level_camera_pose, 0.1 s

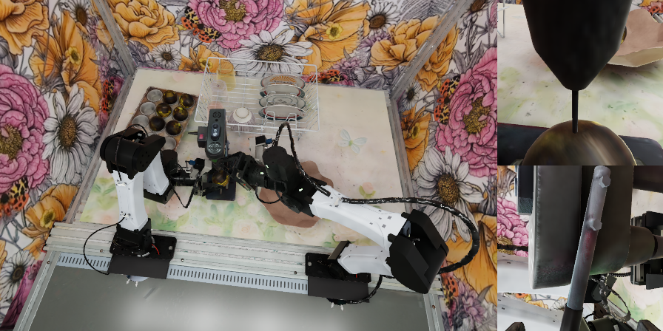R -48 676 342, -86 34 39, 38 93 1, 69. L -82 852 388, 98 17 7, 8 -6 -100, 59. Camera 895, 2 89 46, 100 -2 0
R488669335414534539538593501069 L480713347598517507508494400059

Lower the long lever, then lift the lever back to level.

R486667334413532537535594502064 L480713347598517507508494400054
